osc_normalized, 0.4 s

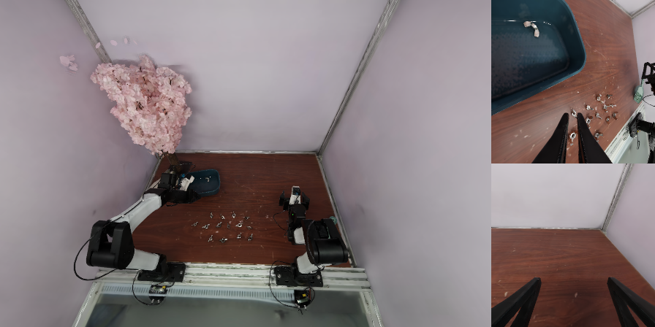R 363 -318 111, 97 -13 -22, -12 -99 7, 93. L 328 190 118, 35 -58 -74, -20 -82 54, 14. Camera -101 -86 930, 63 3 -77, 3 -100 -1

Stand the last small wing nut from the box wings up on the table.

[0.000, 0.000, 0.000, 0.000, 0.000, 0.000, -0.99, 0.285, 0.065, -0.067, 0.158, -0.167, 0.053, 0.70]
